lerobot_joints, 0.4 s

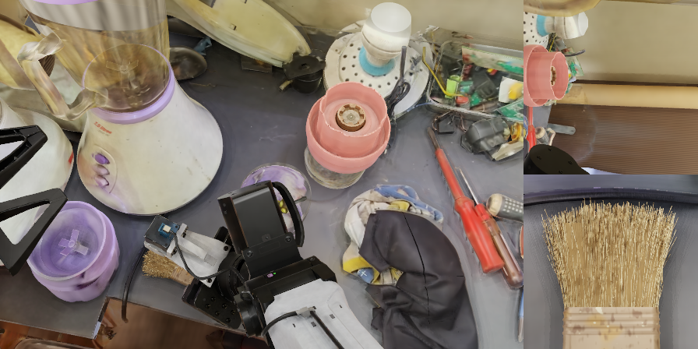R joints 29 98 48 -10 -23 -38, 291 101 26, 19 57 -80, 96 -29 2, 54. L joints 48 75 67 -63 79 -16, 283 205 298, 77 -61 -18, 10 -16 98, 94. Camera 123 -1 666, 45 6 -89, 14 -99 0
{"right_j1.pos": 29.3, "right_j2.pos": 98.5, "right_j3.pos": 47.6, "right_j4.pos": -10.4, "right_j5.pos": -23.4, "right_j6.pos": -38.1, "right_grip.pos": 57, "left_j1.pos": 47.9, "left_j2.pos": 75.0, "left_j3.pos": 67.4, "left_j4.pos": -63.1, "left_j5.pos": 79.0, "left_j6.pos": -16.1, "left_grip.pos": 99}

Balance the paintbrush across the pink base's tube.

{"right_j1.pos": 30.1, "right_j2.pos": 101.5, "right_j3.pos": 47.2, "right_j4.pos": -6.1, "right_j5.pos": -23.3, "right_j6.pos": -36.6, "right_grip.pos": 58, "left_j1.pos": 47.9, "left_j2.pos": 75.0, "left_j3.pos": 67.4, "left_j4.pos": -63.1, "left_j5.pos": 79.0, "left_j6.pos": -16.1, "left_grip.pos": 100}
